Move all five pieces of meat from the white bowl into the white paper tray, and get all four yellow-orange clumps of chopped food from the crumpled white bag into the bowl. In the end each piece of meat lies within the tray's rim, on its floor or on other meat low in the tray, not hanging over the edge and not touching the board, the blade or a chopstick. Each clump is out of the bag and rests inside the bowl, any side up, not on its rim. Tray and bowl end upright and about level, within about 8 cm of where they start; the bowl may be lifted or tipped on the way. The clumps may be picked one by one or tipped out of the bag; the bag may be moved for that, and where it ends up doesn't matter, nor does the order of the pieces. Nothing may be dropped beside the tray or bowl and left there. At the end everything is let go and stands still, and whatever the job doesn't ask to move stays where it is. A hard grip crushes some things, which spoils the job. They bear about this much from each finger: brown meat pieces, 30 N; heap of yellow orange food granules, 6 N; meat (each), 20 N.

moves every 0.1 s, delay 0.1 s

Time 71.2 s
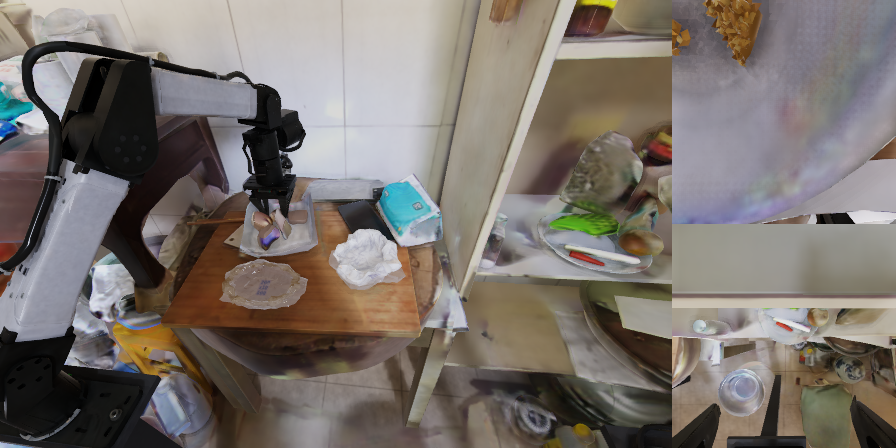C539 R617527326505589545599500489092 L457599376503599491600496492039

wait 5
L500491499501500499500
L500482499503500498500
L500473500505500497500
L501465500507500496500
L502459502508500495500
L502457503509500495500
L502467502507500496500
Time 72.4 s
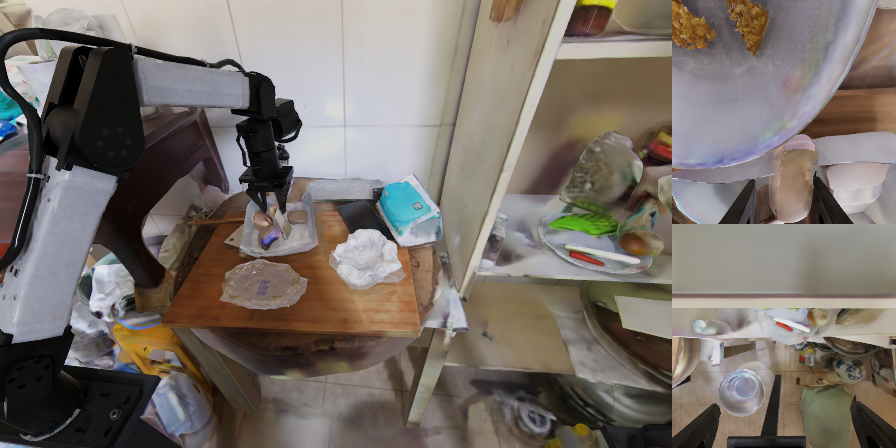C539 R617527326505589545599500489092 L457593376506600495599494492037

L501478501505500497500
L500485500503500498500
L500488499
L500487500
L501487500
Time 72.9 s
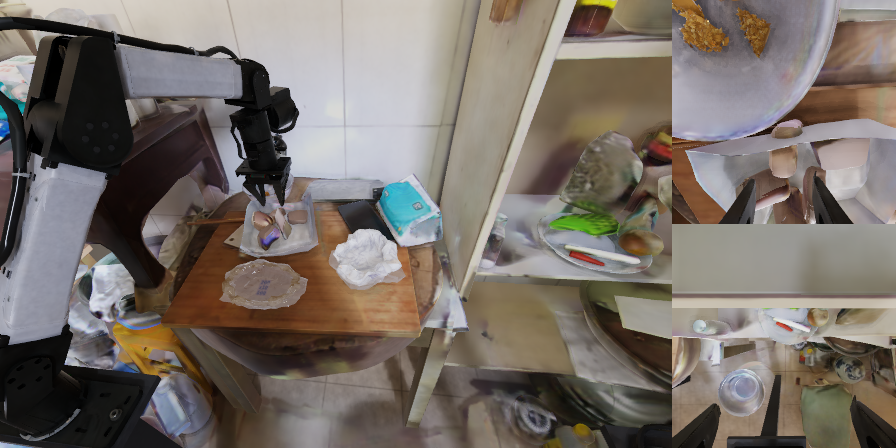C539 R617527326505589545599500489092 L457589376507600497599493492037

L501489500
L500500500500500500500
L500500500500500500508
L500502500
L500503500
